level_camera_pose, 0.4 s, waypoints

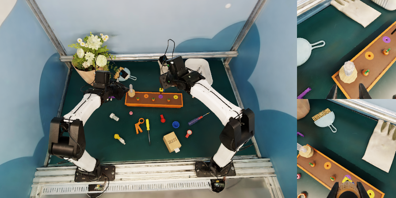R 83 699 523, -34 73 60, 87 1 49, 26. L -126 776 510, 53 64 55, 72 -1 -69, 28. Camera 935, 1 87 49, 100 -1 0
R521675381466573560587501549026 L469694377553564555572499431028

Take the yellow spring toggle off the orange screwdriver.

R519668378462575554593532521000 L474686371553560559568511428053
